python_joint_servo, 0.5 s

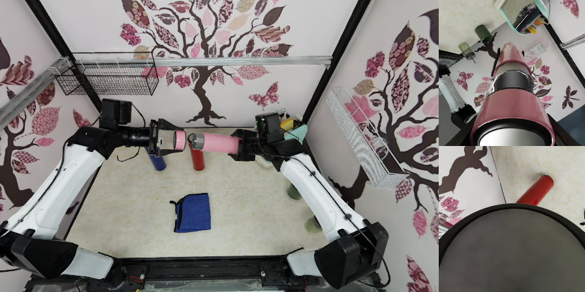R joints 17 83 81 -37 -25 111, 372 -113 288, 54 61 -58, -77 10 -63, 64. L joints -15 90 97 -46 58 -110, 327 65 371, 17 -93 -34, 83 -5 55, 63. Camera -58 -56 798, 64 -1 -77, -2 -100 0
right.servo_j([0.305, 1.450, 1.414, -0.646, -0.440, 1.945])
right.gripper.move(0.064)
left.servo_j([-0.268, 1.564, 1.695, -0.806, 1.017, -1.925])
left.gripper.move(0.063)

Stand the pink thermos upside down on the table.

right.servo_j([0.308, 1.458, 1.430, -0.629, -0.453, 1.950])
right.gripper.move(0.023)
left.servo_j([-0.261, 1.579, 1.686, -0.859, 0.991, -1.927])
left.gripper.move(0.022)
